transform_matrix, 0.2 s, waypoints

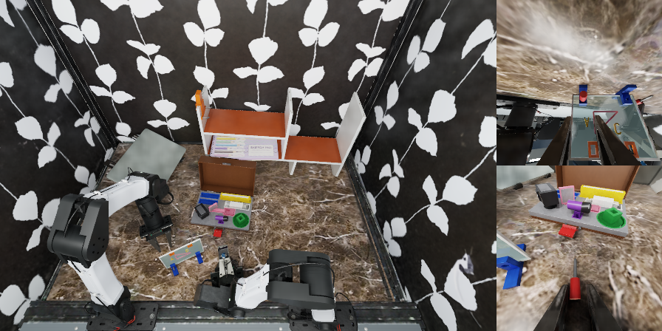R 167 2 12, 85 14 -51, 18 -98 3, 27. L 195 207 68, -48 -24 -84, 47 -88 -2, 34. Camera -131 -64 882, 65 -1 -76, 0 -100 2
right matrix: 0.494 0.184 0.850 0.167 0.117 -0.983 0.145 0.002 0.862 0.028 -0.507 0.012; gripper: 0.027
left matrix: 0.743 0.466 -0.479 0.195 0.401 -0.884 -0.238 0.207 -0.535 -0.015 -0.845 0.068; gripper: 0.034

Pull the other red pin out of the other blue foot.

right matrix: 0.488 0.183 0.854 0.165 0.098 -0.983 0.154 0.003 0.867 0.009 -0.498 0.019; gripper: 0.028
left matrix: 0.741 0.466 -0.483 0.193 0.397 -0.885 -0.245 0.203 -0.542 -0.011 -0.841 0.059
